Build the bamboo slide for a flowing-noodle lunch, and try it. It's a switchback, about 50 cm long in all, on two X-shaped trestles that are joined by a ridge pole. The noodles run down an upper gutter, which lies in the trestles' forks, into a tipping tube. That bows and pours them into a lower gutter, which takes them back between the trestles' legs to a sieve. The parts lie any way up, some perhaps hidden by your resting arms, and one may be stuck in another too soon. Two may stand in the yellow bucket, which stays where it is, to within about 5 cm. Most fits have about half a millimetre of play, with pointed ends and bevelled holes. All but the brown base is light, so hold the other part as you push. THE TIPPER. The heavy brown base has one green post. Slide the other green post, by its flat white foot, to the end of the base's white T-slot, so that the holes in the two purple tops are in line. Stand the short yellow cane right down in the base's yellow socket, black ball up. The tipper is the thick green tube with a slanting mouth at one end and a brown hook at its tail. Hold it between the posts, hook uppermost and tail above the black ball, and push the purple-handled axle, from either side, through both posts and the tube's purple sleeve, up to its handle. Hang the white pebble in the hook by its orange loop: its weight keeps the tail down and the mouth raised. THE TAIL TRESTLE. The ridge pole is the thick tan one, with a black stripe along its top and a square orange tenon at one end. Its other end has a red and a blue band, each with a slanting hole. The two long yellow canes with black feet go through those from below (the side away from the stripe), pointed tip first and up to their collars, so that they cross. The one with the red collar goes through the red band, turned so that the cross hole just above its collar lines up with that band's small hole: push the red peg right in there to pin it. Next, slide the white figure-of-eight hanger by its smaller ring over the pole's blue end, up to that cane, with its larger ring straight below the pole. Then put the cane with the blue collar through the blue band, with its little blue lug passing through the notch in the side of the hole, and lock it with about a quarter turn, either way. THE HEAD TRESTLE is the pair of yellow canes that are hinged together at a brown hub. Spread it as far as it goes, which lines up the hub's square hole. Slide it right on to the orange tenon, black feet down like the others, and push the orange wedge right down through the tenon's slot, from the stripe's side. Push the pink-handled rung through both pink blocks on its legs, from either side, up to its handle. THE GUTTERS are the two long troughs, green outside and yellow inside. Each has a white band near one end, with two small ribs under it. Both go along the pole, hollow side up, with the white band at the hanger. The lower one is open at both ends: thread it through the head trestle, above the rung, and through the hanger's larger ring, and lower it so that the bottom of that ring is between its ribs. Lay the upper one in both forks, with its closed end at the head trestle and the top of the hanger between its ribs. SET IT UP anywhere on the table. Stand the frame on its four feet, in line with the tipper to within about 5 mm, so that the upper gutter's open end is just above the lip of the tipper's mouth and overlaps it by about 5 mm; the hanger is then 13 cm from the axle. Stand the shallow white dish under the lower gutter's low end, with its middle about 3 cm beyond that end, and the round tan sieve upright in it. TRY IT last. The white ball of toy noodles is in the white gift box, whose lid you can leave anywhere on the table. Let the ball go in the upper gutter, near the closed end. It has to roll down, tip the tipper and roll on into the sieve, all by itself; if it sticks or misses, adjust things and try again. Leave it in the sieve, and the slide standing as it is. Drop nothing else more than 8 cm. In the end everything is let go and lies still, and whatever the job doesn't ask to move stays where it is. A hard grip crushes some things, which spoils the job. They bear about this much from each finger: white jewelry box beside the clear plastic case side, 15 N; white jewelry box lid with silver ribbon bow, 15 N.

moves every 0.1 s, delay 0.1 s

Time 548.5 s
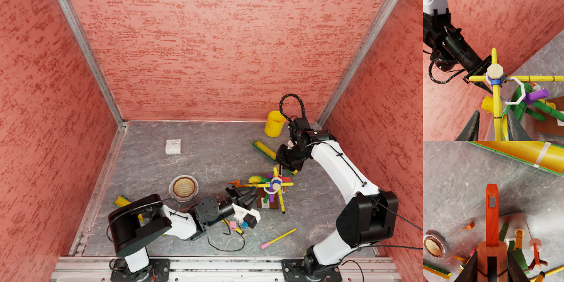C551 R568680366478595523585530457028 L540670335589489545532586459031

L486512512497492504500
L486512512497492504500
L486512512497492504500
L488511511498493504500
L492509509498495503500
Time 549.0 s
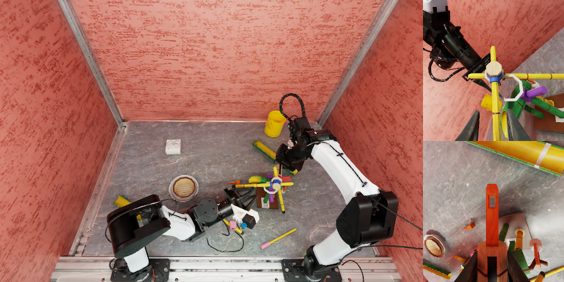C551 R568680366478595524585530457028 L539671335588489547532586459031

L494508508498496503500
L496506506499497502500
L498503503
hold
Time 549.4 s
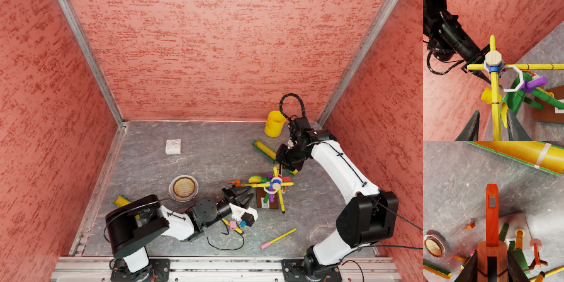C551 R568680366478595524585530457028 L537673338586492551532586459031

hold
hold
L494488494500501500509
L488476489500502500509
L480466486500502500514
